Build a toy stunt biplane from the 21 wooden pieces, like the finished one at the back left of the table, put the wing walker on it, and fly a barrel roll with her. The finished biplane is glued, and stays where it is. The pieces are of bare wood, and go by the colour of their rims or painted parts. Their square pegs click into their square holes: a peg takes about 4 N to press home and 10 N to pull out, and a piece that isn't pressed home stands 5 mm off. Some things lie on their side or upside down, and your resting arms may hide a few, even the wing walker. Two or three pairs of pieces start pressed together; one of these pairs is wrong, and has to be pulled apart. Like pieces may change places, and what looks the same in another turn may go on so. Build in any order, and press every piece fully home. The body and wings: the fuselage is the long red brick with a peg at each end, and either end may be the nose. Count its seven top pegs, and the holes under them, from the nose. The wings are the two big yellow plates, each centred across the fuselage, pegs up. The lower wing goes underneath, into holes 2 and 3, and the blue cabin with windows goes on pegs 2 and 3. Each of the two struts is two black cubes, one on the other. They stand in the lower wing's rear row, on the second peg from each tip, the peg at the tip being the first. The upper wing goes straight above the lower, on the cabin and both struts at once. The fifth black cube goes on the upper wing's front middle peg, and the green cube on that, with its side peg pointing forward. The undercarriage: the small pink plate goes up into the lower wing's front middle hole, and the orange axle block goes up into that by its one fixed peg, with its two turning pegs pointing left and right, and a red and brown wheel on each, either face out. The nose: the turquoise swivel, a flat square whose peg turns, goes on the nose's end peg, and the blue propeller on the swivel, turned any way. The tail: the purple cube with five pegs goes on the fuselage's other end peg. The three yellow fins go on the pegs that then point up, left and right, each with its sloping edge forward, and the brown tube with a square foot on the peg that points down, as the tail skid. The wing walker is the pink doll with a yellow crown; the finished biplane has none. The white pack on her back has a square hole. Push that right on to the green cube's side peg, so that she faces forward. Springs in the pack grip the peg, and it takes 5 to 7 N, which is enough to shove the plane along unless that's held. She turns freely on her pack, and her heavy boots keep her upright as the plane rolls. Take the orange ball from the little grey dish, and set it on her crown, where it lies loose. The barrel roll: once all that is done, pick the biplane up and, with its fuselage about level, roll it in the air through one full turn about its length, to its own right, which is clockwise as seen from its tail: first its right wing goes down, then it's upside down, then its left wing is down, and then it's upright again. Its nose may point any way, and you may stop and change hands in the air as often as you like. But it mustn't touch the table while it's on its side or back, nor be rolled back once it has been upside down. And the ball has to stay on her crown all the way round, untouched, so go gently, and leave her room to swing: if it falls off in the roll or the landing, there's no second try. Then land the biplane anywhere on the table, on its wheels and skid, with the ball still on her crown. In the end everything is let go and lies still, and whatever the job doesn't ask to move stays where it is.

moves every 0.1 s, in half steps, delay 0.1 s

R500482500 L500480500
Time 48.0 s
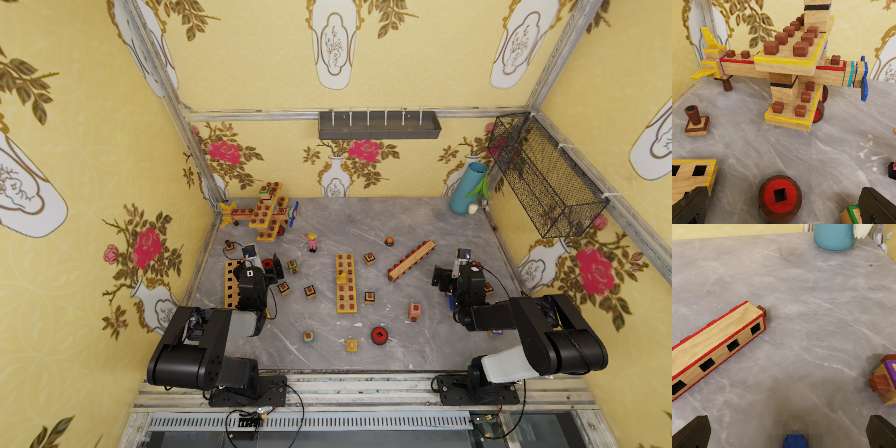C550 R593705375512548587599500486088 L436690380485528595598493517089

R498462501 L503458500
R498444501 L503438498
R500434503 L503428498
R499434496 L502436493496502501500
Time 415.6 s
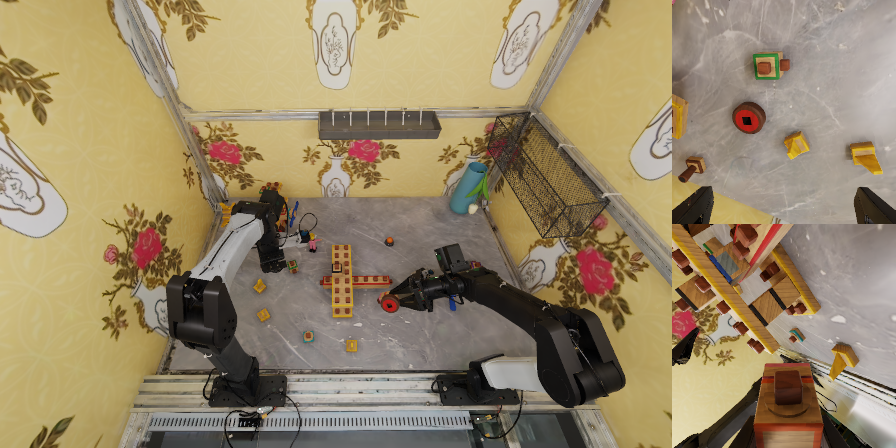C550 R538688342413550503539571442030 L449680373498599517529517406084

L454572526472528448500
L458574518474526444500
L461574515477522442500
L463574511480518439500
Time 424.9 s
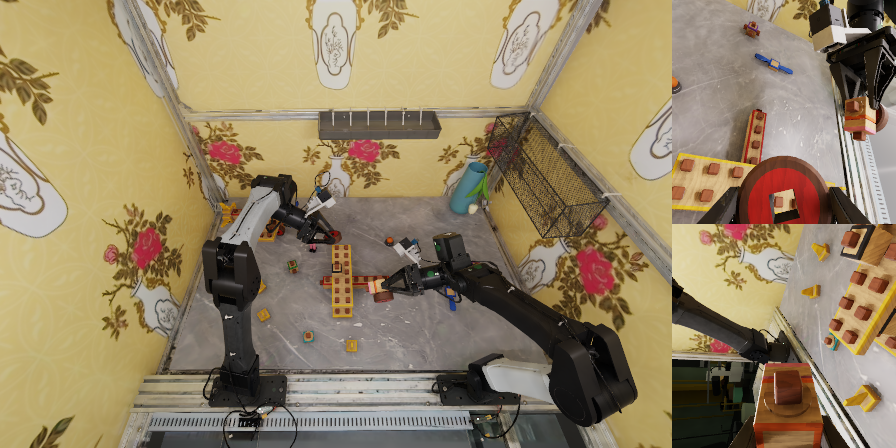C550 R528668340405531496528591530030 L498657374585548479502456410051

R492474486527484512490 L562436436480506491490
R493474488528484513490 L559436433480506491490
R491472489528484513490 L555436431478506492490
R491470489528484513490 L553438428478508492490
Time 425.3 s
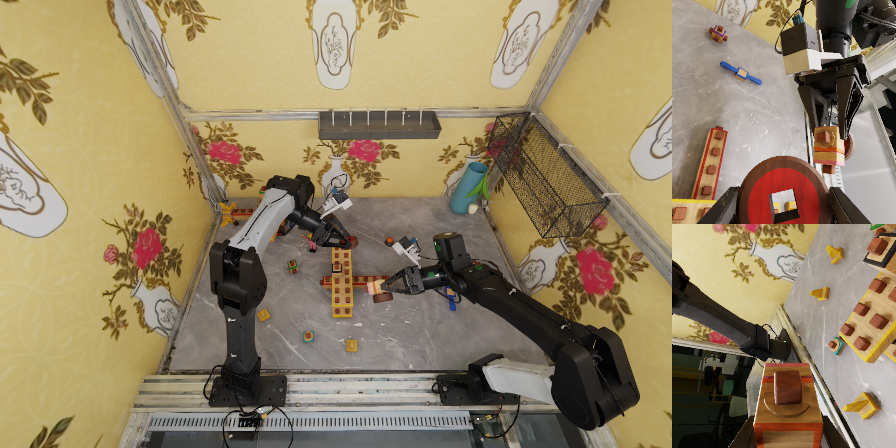C550 R527665338404528494523588541030 L508652365585542469497445417051

R491470489530484512490 L551442426477508493490
R493470488528484513490 L545448428478508495490
R494476489523488510490 L529456446486506496490
R494476489521488511490 L521474455489504496490
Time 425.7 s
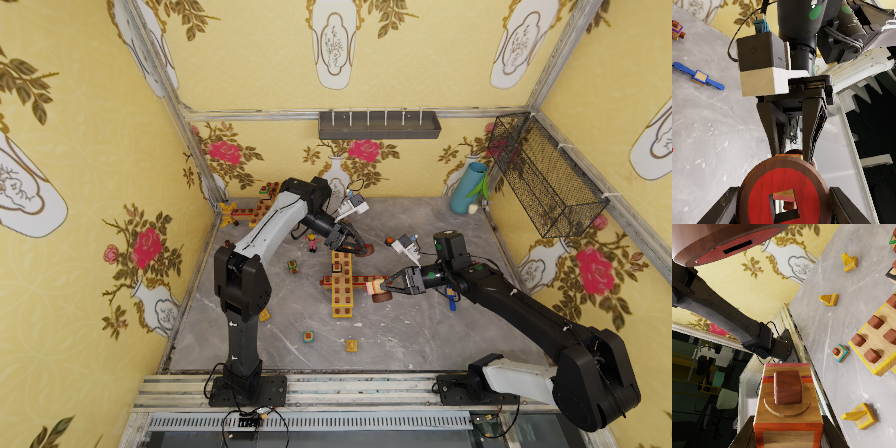C550 R526662338403525492517583553030 L518645353584535458491433426051

R494476489523488510490 L515490460492502496490
R494476489524486511490 L515500460493502495490
R494478489521488511490 L516496465498504494490
R496480488520488509490 L513492474505502493490
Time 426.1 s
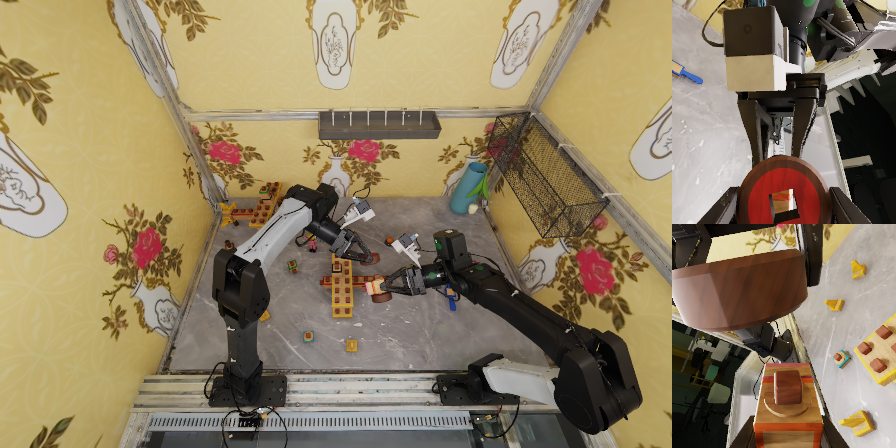C550 R526660337403523491513579560030 L520647348583532454491427432051

R497482490517488509490 L508490481508502494490
R497484490516490508490 L504494482508500494490
R497484490515490509490 L504492482509500493490
R497486490513490507490 L505494481509500493490
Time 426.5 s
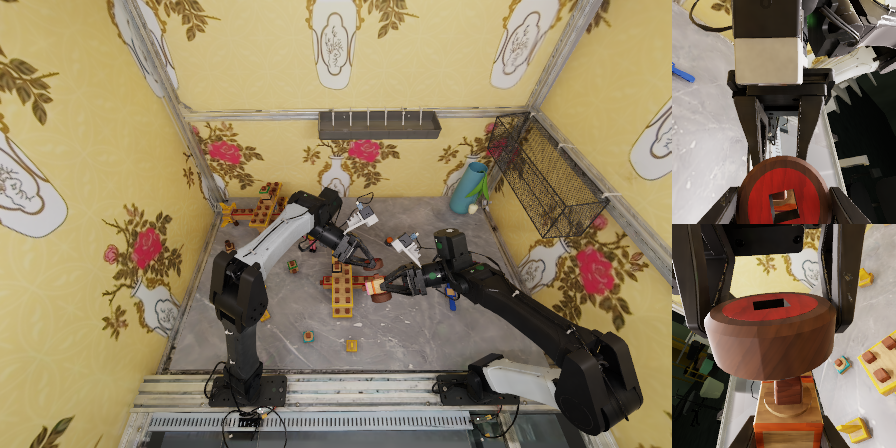C550 R525659336403522490510575566030 L521649345583531454490427433051

R497486490515490509490 L506492482511500494490
R497488490513492507490 L506488488511500494490
R498488491509492505490 L504486492511500494490
R499492493507494505490 L501486494509500495490
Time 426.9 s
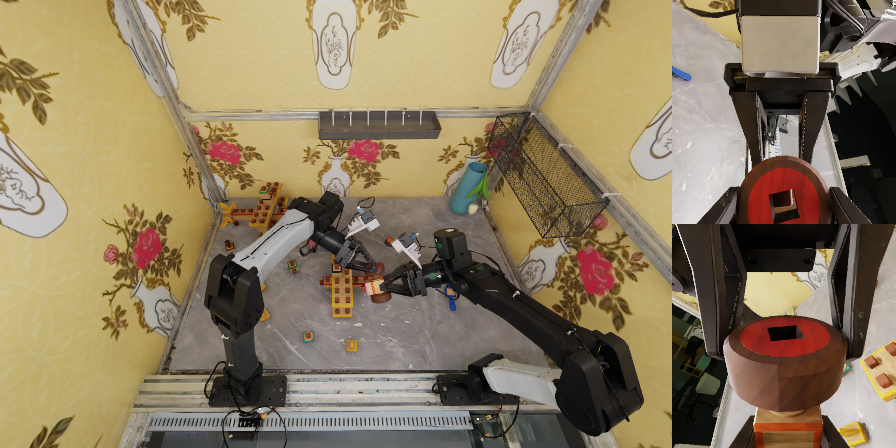C550 R525658336403521489508572569030 L522650344583531454489427432051

R499494493504494505490 L498486494509500495490
R499496493502494503490 L498486494508500497490
R499496493502494503490 L498486491508500497490
R501496494 L498488494508500497490
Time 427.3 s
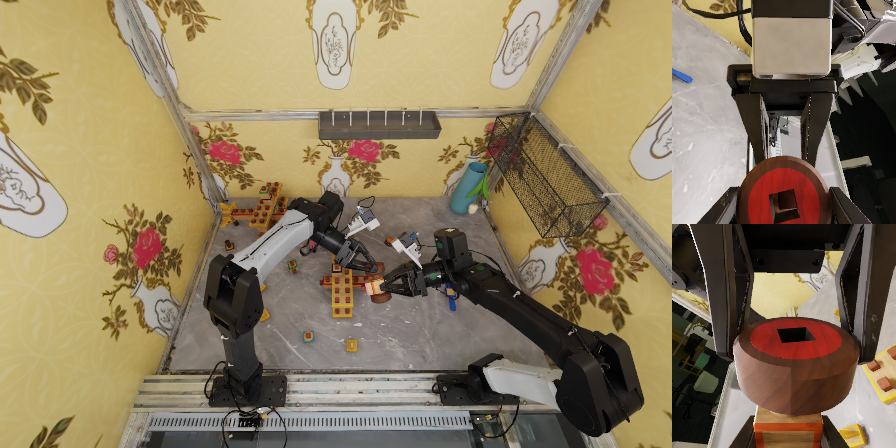C550 R525657335403520488506571571030 L522649344583531454489428431051

R500498497 L499492496
hold
L501504502
R500504500 L501506502
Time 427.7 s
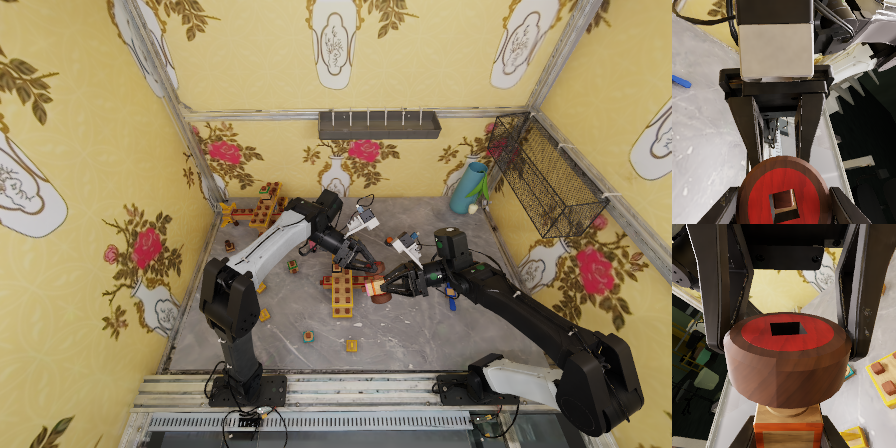C550 R525656335403519486504570572030 L522648343584531455488430429051

R501506502 L500506500
R501504502 L500504500
R501504502
hold
